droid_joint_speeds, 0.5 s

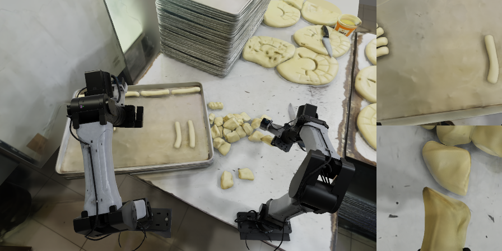R joints -21 92 62 -48 -14 -77, 317 -308 90, 29 16 -95, 81 -56 15, 32. L joints 12 76 99 -84 7 10, 273 269 318, 48 -1 -88, 0 -100 1, 95. Camera -99 45 894, 52 3 -86, 3 -100 -1

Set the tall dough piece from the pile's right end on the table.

[-0.05, -0.44, -0.40, 0.04, 0.07, 0.26, 0.68, 0.00, 0.00, 0.00, 0.00, 0.00, 0.00, 0.00]
